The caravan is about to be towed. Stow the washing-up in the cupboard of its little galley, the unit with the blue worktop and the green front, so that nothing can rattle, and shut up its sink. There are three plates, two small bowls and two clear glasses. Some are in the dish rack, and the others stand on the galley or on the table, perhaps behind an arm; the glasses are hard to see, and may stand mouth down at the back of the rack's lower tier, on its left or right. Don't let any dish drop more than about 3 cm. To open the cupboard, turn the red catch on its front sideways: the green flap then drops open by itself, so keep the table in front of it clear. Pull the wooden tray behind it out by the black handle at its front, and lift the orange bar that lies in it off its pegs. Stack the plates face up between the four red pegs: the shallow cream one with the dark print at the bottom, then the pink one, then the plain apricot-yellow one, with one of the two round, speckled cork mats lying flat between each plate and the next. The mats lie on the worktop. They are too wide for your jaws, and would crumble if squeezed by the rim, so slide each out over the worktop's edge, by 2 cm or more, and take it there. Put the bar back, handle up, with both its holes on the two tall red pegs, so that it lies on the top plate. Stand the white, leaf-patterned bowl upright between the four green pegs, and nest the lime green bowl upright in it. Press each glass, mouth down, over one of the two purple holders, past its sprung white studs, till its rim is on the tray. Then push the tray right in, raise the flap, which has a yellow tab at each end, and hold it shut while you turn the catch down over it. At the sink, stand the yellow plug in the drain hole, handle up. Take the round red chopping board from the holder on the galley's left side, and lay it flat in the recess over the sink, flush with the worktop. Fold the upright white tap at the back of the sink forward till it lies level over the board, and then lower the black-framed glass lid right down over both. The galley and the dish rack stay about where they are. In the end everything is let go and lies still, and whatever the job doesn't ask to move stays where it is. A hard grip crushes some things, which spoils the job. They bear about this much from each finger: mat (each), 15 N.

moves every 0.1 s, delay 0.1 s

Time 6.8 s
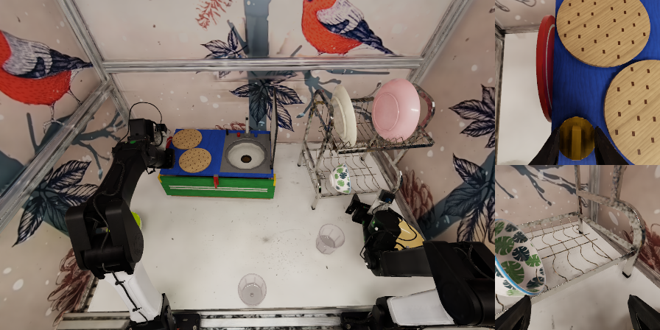C550 R606675352532525591594507465090 L424658384503580559600500495032

L500498501
hold
hold
hold
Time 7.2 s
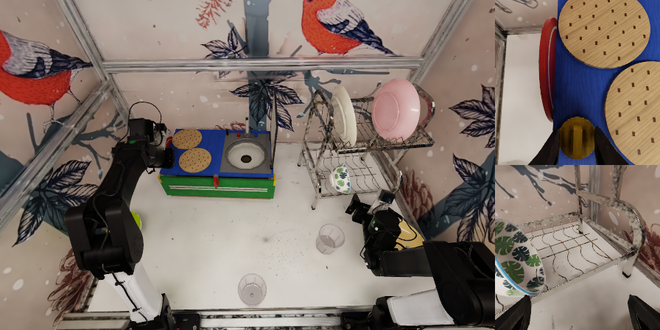C550 R606675352532525591594507465090 L424657384503580560600500495032

L500500500500500500494
L500500500500500500494
L500500500500500500488
L501500500500500500488
L500500500500500500488
